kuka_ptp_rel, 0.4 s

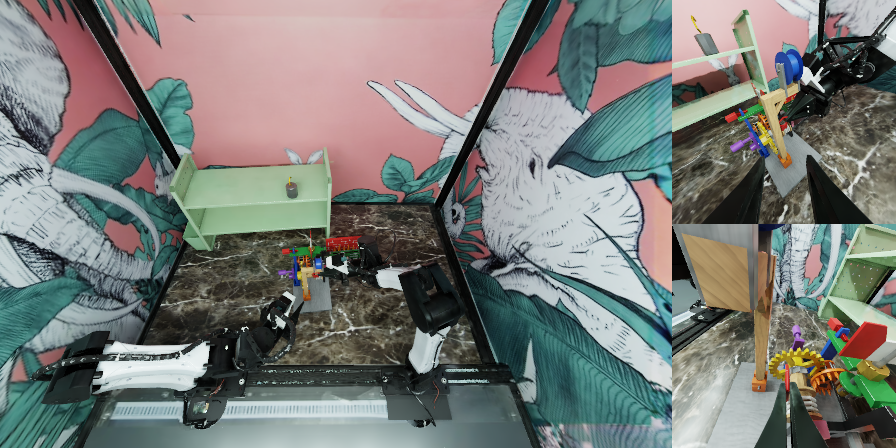R joints 22 105 49 23 -68 -42, 302 -16 123, -6 97 -21, 98 10 17, 3. L joints -80 54 21 14 -50 -6, 177 58 183, 86 -46 -23, -50 -86 -15, 41. Camera -106 -46 891, 63 -2 -77, -1 -100 2

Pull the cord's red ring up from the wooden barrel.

R: PTP_REL {A1 -0.28, A2 -0.40, A3 2.62, A4 -4.70, A5 -0.77, A6 2.66}
R: GRIP(0.0)
L: GRIP(39.6)
